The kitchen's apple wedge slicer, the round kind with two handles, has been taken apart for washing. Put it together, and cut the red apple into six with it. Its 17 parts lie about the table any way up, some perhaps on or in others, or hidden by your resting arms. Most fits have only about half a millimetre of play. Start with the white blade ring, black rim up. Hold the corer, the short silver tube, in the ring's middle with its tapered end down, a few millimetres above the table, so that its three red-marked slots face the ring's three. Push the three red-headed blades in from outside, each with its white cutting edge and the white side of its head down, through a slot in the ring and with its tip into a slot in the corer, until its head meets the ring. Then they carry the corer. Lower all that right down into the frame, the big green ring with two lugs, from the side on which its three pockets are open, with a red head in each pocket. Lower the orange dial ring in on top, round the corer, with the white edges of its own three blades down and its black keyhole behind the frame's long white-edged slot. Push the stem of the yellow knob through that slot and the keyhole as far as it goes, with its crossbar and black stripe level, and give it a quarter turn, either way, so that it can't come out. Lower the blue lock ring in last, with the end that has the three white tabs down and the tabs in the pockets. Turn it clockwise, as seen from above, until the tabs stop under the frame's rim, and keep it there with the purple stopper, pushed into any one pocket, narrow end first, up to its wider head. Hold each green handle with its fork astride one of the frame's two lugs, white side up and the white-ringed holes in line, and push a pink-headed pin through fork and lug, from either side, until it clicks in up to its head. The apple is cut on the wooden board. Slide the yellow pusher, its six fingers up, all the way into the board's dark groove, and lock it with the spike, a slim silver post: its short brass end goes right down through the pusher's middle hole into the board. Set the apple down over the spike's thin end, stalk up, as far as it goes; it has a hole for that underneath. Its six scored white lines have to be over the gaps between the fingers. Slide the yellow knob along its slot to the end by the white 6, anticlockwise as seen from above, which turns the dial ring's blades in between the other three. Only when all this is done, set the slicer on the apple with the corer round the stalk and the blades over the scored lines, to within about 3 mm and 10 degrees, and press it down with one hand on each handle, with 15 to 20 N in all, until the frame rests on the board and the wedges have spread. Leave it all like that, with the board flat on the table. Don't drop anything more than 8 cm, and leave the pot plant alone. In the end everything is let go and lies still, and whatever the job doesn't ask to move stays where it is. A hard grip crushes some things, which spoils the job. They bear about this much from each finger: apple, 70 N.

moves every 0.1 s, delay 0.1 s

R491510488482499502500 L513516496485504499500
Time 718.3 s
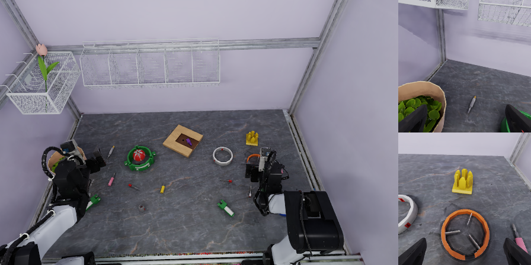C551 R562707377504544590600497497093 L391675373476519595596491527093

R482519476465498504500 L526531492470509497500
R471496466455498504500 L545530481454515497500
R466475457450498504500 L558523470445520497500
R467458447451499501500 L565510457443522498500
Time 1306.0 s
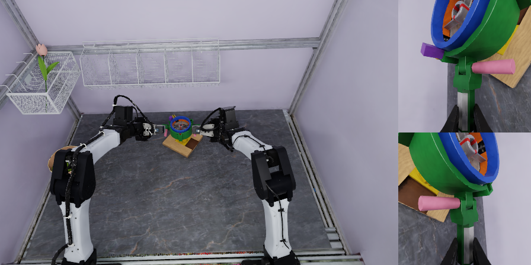C551 R505698417449559563506430571018 L450698419554560559500570429018

R504519491493500497490 L502520492493501500490
R503511495496500498490 L501509496496500500490
R502505497 L500502497
R502505497 L500502498
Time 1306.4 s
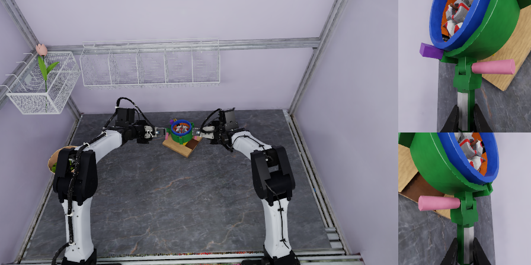C551 R506701416451563560505434575018 L451703418555563555500566425018

R501505497 L500502498
R501505497 L500501498
R501504497 L500502498
R502504497 L500502498
R501504497 L500501498
R501503498 L500501499
R500503498
R500503498
R500502499
R501502499
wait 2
R499504500501500500490 L499503501502500501490
R499507501503500500490 L499506502503500501490
R499506501 L499506502503500501490
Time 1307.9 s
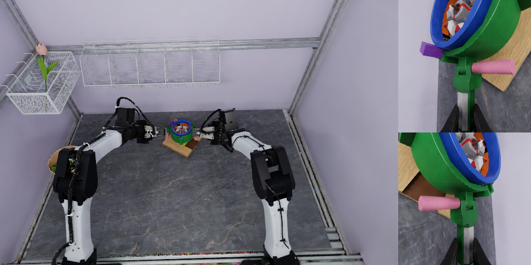C551 R506702415451563560505434575018 L451703418555563555500566425018

R499507503503500500490 L498510502503500501490
R499508503503500499490 L497511503504499501490
R499507503 L497510502503499501490
R499509503 L497512503503499501490
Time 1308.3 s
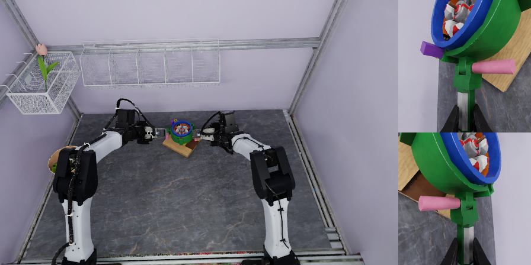C551 R506703415451562561505432573018 L451704418555562556500567426018

R499511503 L496513503
R499515502 L496516502
R499517502 L496519502
R499519501 L496521501
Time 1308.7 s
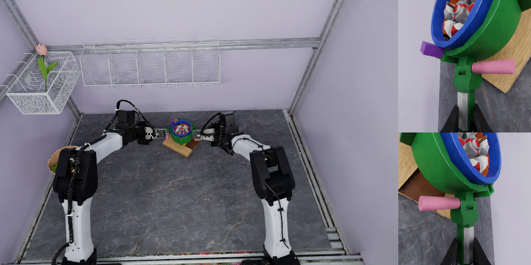C551 R506704416451561562505430572018 L451704418555560558501569428018

R499522501 L496524501
R499524500 L496526500
R499526499 L496529500
R499528498 L496530498
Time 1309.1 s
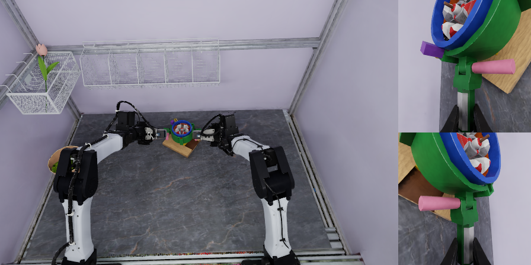C551 R506705417450559564505429570018 L451705419555559559501570429018

R499528498 L496531498
R498508505 L496511505503499501490
R498504506503501501490 L496505506504499501490
R498508505 L496508506503499500490
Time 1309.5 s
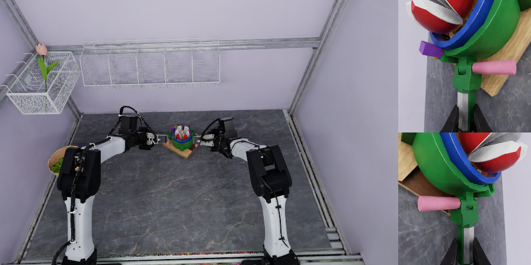C551 R507713414451563560503433574018 L451713417555563555499567425018

R499510505501501501490 L496511505
R500500500500500500490 L500500500500500500490
hold
hold
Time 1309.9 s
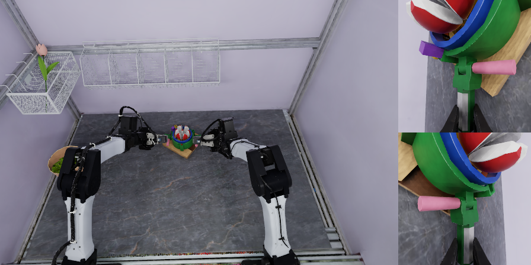C551 R507713414451563560503432573018 L451713417555563556499567426018

hold
R500498501 L500498501
R500497501 L500497501
R500497501501500500522 L500497501501500500522
R500497501501500500522 L500497501501500500522
R500496502501500500519 L500497502501500500518
R498489507504501502500 L500492506504500499500
R498489507504501502500 L500491508505500499500
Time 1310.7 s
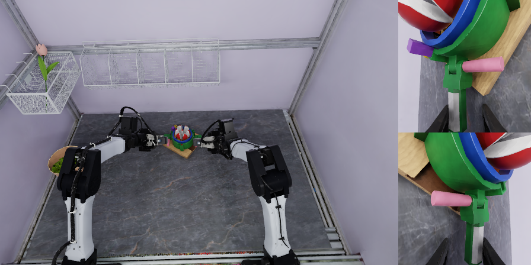C551 R507715413452566558501435576039 L451715415554565553498564423039

R498489507504501502500 L501491507505500499500
R498489507504501502500 L501491507505500499500
R498489507503501502500 L500491507505500499500
R498490507503501502500 L500493506504500499500
R498490507504500501500 L500494504
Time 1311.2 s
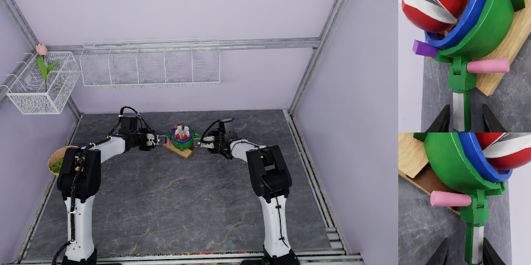C551 R507715413452566558502435576039 L451714416554564554499566424039

R498490507504500501500 L500496502
R504485500503500501500 L494492495
R509481493 L488487488500501500500
R515475484 L482480481
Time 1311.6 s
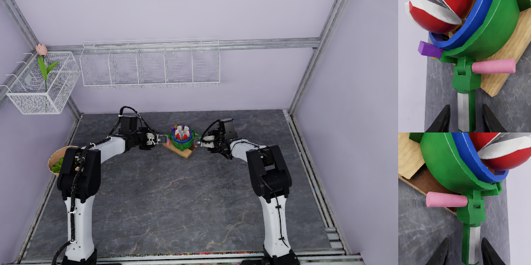C551 R507714413451565559502434575039 L451714416555563555499566425039

R519468477501499500500 L478468478500501500500
R527461476 L471456477500501500500
R531459474499497500500 L468453476
R528465477499497500500 L472459480
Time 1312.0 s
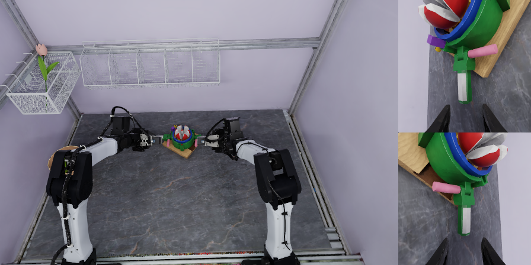C551 R513705409452563561504432573039 L444707411554563556499567425039

R523472481500498500500 L476466484500501499500
R512487483 L487481487
R505497485497497500500 L495489489
R502502487497497500500 L499492490
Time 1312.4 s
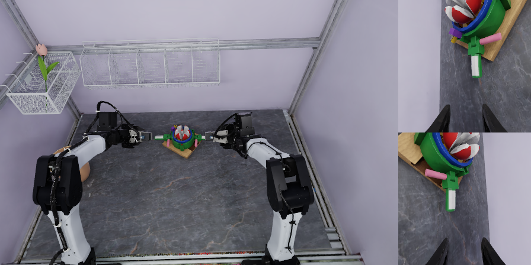C551 R520696407452561563505430572039 L437698410553562557499568427039

R501501489497497500500 L500493491
R502500490498497500500 L499492491
R502500490 L499492493
R502499492 L499494496
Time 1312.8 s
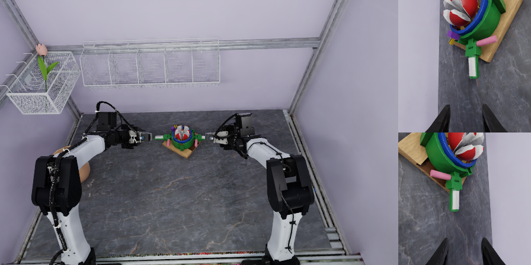C551 R520697405452563561504432573039 L437697408554563556499567426039

R501497495 L499498498
R500497498
L499502500
hold
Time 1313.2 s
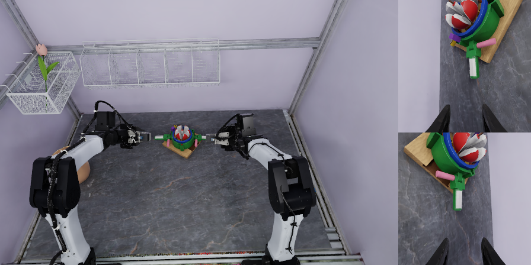C551 R520696404450563560503432573039 L437696407555562556499567426039

hold
hold
hold
hold
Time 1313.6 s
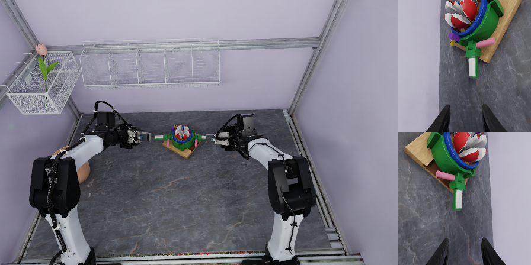C551 R520696404450563560503432573039 L437696407555563555499567426039

hold
hold
hold
hold
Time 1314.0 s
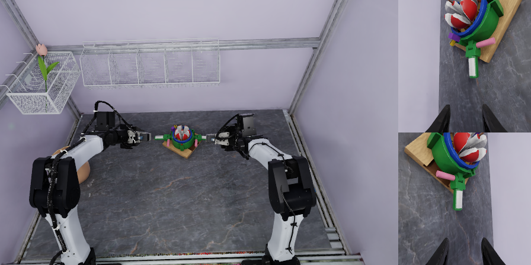C551 R520696404450563560503432573039 L437696407555563555499567426039

hold
hold
hold
hold
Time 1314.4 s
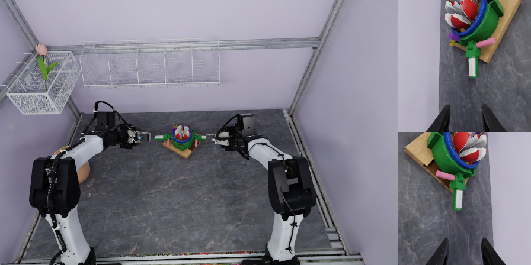C551 R520696404450563560503432573039 L437696407555563555499567426039

done
